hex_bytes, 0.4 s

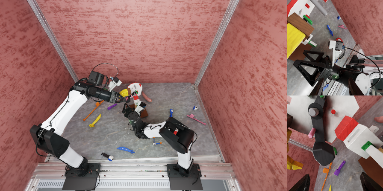R -98 723 492, -34 17 93, 62 78 8, 75. L -124 579 441, 80 58 11, 54 -64 -55, 37. Camera 889, 0 77 64, 100 0 0

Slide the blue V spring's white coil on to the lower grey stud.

7759296C06656957C52AA8008008008008008009A0
